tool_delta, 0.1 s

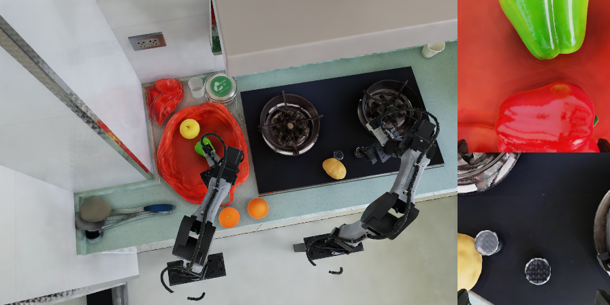R 491 1202 378, -34 84 41, 79 2 61, 92. L -68 1298 302, -24 91 32, 86 4 51, 93. Camera 1350, -2 96 28, 100 2 0

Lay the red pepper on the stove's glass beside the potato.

R500500500500500500501 L493509527495499502499
